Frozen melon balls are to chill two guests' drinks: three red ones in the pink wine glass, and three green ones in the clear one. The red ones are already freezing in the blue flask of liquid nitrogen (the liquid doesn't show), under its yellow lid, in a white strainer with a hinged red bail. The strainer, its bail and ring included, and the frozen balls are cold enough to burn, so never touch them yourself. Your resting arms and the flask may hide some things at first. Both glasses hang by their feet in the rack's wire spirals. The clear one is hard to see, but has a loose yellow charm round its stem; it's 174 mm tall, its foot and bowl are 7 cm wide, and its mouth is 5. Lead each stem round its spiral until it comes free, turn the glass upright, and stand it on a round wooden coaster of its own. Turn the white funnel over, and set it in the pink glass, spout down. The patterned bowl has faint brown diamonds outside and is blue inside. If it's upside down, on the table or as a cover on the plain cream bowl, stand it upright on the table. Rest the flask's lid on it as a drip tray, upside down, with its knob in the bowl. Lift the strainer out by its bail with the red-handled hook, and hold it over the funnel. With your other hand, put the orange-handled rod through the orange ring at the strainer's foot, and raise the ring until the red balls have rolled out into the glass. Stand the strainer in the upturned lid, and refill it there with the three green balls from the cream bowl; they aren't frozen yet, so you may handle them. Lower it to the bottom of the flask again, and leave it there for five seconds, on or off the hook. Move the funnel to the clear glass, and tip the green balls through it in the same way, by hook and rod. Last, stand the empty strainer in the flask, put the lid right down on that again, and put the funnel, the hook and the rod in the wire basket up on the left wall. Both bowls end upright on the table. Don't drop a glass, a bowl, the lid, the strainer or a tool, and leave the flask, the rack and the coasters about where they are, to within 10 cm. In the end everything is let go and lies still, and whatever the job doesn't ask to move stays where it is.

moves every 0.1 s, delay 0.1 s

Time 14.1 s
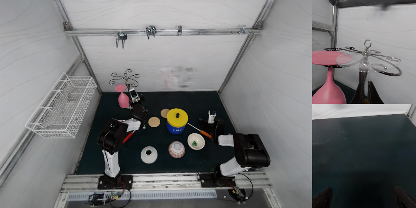C550 R600708388498548588600505499093 L463652412456474586590486542007

hold
hold
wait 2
R491488498502495498500 L509499492
R482476497505491497500 L518498485
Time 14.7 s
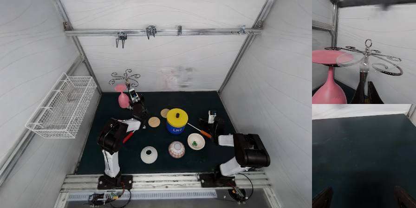C550 R600708388498548588600505499093 L463653411455475586589485542007

R469457494509484494500 L528498474497501495494
R458442493512478492500 L536496467496504490494
R451440490513474490500 L526498469491507480494
R448442490513472489500 L512505476486508473494
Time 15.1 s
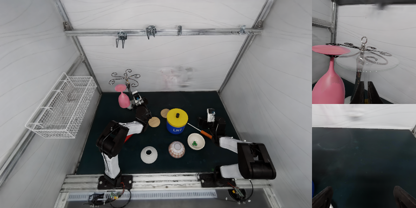C550 R590692386486538592599499515093 L473651402457481588590479539007

R443447490514469488500 L502511485482510468494
R439449489515467487500 L499519490479511466494
R435454487516465486500 L503527492477513466494
R433457485518463485500 L503532492475514466494
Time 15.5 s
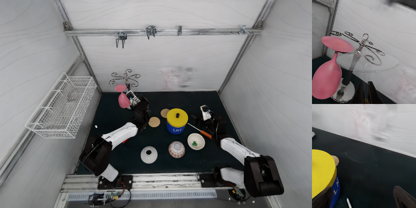C550 R575679384465529589591487540093 L471647397462501593583456534007

R433460484520463485500 L504536488474515466494
R434461483521463486500 L506535485474515466494
R434463483521463486500 L509531483475515465494
R434466484521463486500 L511526482476515465494
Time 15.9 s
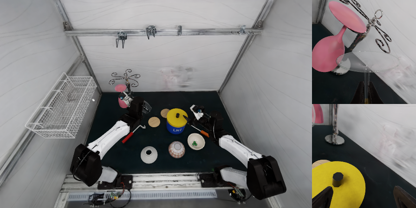C550 R553667380436520574565464567093 L470655393483534593567436536007

R434468483521462486500 L512521481477515464494
R435469481521462486500 L513518481478516464494
R436470480521462486500 L514513480479516463494
R437472478521462486500 L516509480481516462494
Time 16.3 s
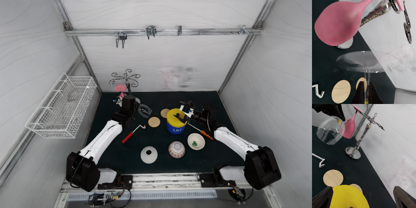C550 R532656377415516550533443575093 L469662388508555583547424545007

R445478479518467487500 L519505480481517461494
R454485480514471489500 L521502481482517461494
R473495483508481492500 L528502484482518461494
R486501487504488494500 L536501487483518460494
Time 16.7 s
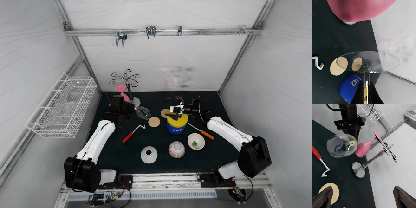C550 R518649373406518529508429570093 L469664384533561572526421555006

R496504490501493496500 L555503498483518463494
R497501493500495498500 L569507508483517465494
R496498495500496500500 L568505516487513472494
R496497496500497500500 L564496518492511477494
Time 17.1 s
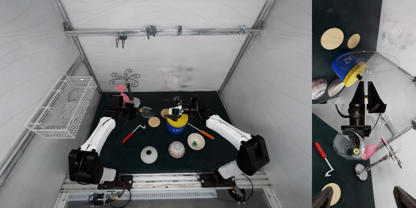C550 R516650371405522524501427569093 L484670383564556553506428570006

R497497497 L542485515499506484494
R498498497 L524481512502504489494
R499499498 L513484508503502493494
L510489506502502496494
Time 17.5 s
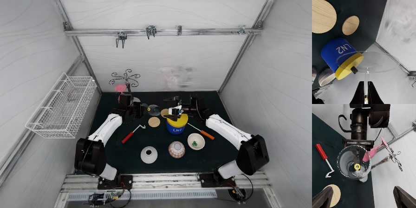C550 R516649371405522522499427569093 L492669386571550549500430571006

L509492505502503497494
L509493504502503498494
L508494504502503498494
L506498502
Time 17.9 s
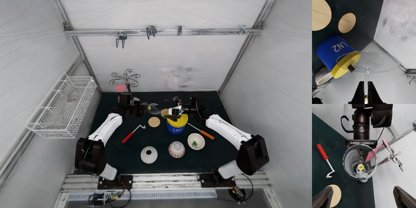C550 R516650370405522521499427569093 L494667387573547549499429570006

L503500501
hold
hold
hold
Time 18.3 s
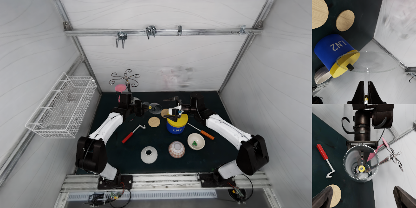C550 R516650370405522521499427569093 L494666387574547549499429570007

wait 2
R493502503
R486505505
R480508508
R480510511
R488506510
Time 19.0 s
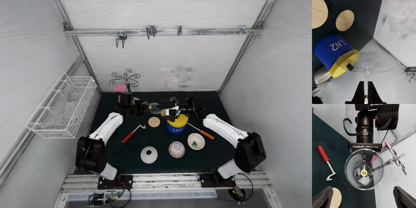C550 R510652371404523519496428569093 L494666387574547549499429570007

R495500509501503501500
R500496507501503501500
R500496506501503501500
R501498505
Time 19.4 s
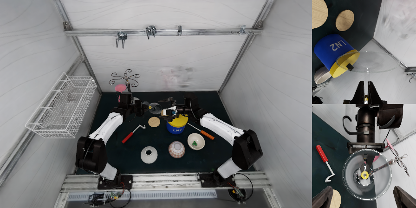C550 R509653372404522519497427569093 L494666387574547549499429570007

R501499505
R497501505
R493502504
R486504505
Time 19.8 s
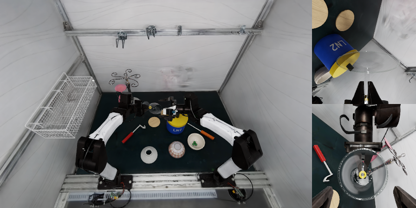C550 R508653373405522521499427569093 L494666387574547549499429570007

R482504505
R486502504
R489501504
R491500504
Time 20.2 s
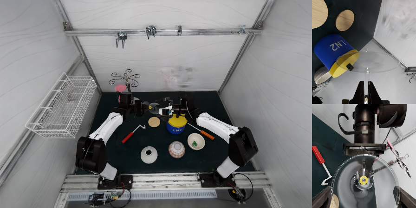C550 R503654374405522521498428569093 L494666387574547549499429570007

R490500504
R489502503
R493502502
R493501503
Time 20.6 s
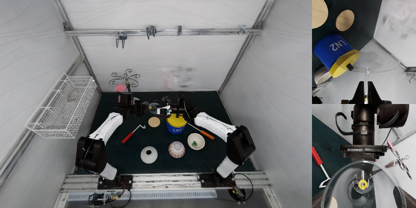C550 R500655374405522521498428569093 L494666387574547548499429570007

R493500503
R492500503
R494501502
R497501501
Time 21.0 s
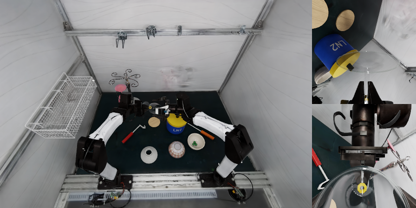C550 R498655375405522521498427569093 L494666387574547548499429570007

R499500501500500500494
R499500501500500501494
R499500501500500501488
R499500501500500500488
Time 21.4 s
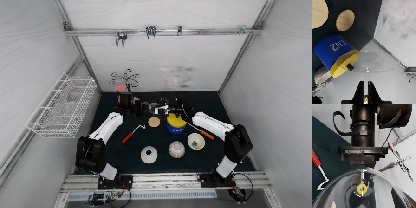C550 R498655375405522522499427569086 L494666387574547548499429570007

R499501500500500500488
R500501500500500500488
R500501500500500500488
R500500500500500500488
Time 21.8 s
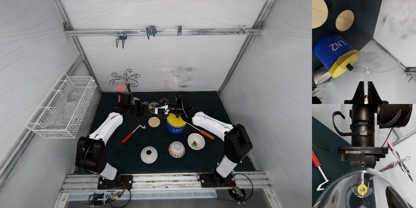C550 R498655375405522522499427569070 L494666387574547549499429570007

R500500500500500500494
R500500500500500500494
R500501500500500500494
R500500500500500500504
